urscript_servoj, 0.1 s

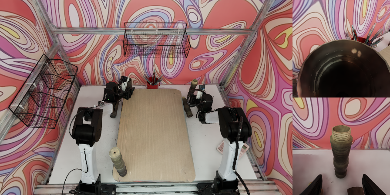R joints 1 123 61 48 1 0, 564 -296 103, 97 -1 -24, -1 -100 0, 65. L joints -8 122 78 28 24 7, 580 150 156, 81 -53 -26, -55 -84 1, 48. Camera -112 61 894, 63 -2 -78, -2 -100 1
servoj([0.0203, 2.1407, 1.0565, 0.8419, 0.0190, 0.0013]) # right
rq_move(70) # right
servoj([-0.1481, 2.1330, 1.3584, 0.4949, 0.4264, 0.1201]) # left
rq_move(118) # left

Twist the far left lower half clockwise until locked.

servoj([0.0208, 2.2323, 1.1984, 0.7903, 0.0170, 0.0011]) # right
rq_move(68) # right
servoj([-0.1374, 2.0860, 1.3142, 0.5153, 0.4282, 0.1204]) # left
rq_move(67) # left
